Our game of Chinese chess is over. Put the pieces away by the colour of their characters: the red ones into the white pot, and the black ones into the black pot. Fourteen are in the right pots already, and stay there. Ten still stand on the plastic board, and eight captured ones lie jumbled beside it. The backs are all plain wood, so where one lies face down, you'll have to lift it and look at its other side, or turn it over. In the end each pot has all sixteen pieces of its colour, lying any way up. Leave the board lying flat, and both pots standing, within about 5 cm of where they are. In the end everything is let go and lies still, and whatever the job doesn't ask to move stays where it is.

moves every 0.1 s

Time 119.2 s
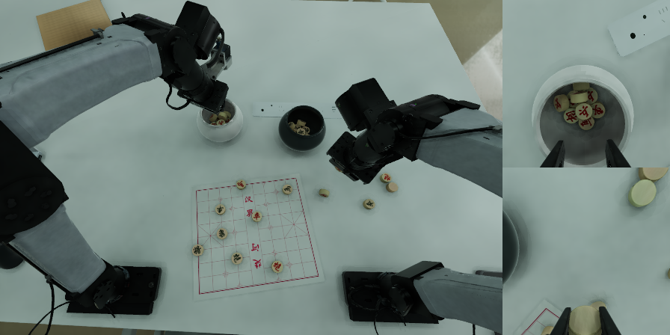C567 R552622300504598519575509434025 L475613339516594531589501453036

R466486519507479497490 L502493450502510499500
R466486520507478497490 L504492452503511498500
R466487521508477496490 L504491454504512497500
R464487523509477497490 L504492456504512497500
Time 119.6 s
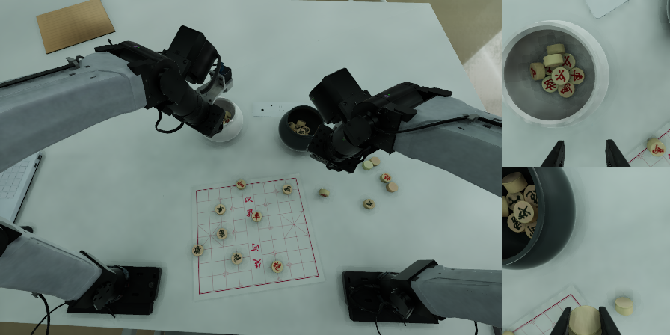C567 R540619305501597524588511453025 L474614324519594529583500444036

R463487525509476497490 L503495455504513497500
R462487526510476498490 L502497454503513497500
R461488527510475498490 L502499454503514498500
R461488526510475498490 L502500454503514498500
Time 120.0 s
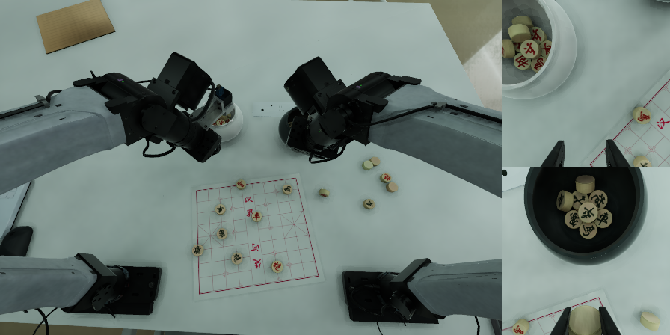C567 R528616312496595531596512476025 L474615310524593528575500434036

R460489527511474498490 L502501454503514497505
R459489527511474498490 L501502453503514497505
R458490527511474498490 L501502453502514497500
R457490528511474499490 L501503454502514498500
